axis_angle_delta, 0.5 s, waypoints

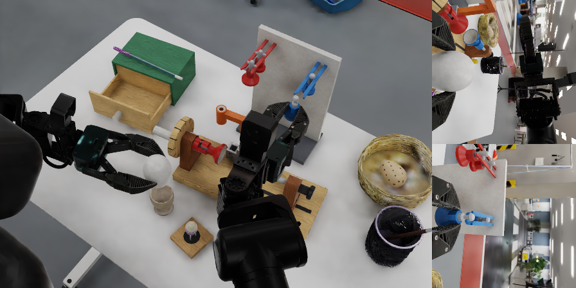R 601 -81 229, 98 13 -14, 13 -99 1, 19. L 383 74 142, 34 -93 -14, -94 -34 0, 55. Camera 18 -325 967, 47 34 -81, 59 -81 0

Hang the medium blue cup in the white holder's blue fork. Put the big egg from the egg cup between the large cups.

right position: 0.8 0.1 0.0; rotation: 0.83 0.55 0.06 0.6; gripper: 0.0
left position: 0.0 0.0 0.0; rotation: 0.29 -0.95 -0.12 0.1; gripper: 4.9
